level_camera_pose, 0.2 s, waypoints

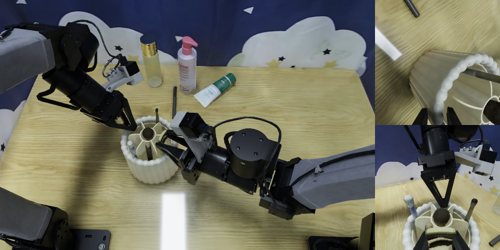R -48 463 256, -87 13 47, 47 -3 88, 27. L -137 499 317, 54 84 -10, 69 -50 -53, 24. Camera 616, -1 85 53, 100 1 0
R488616314413513547547497588027 L466625329554584490569450447024

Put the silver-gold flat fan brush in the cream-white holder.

R488616314413514547547497588042 L466625329554584490569450447020
